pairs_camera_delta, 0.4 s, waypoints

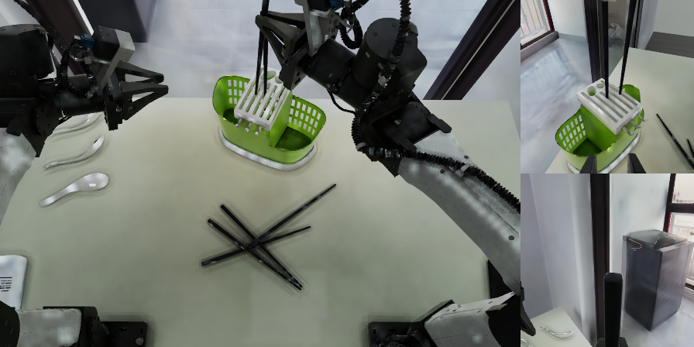R 7 -212 557, -77 -60 20, 63 -70 33, 7. L -161 -140 634, 89 -22 39, 38 85 -38, 20. Camera 840, 1 -41 -91

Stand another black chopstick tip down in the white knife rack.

R: position x=+1 y=+8 z=+19 rotation rx=-0.5 ry=+0.5 rz=-0.3 grip=-7 | L: position x=+0 y=+0 z=+0 rotation rx=+0.1 ry=+0.1 rz=+0.1 grip=+1
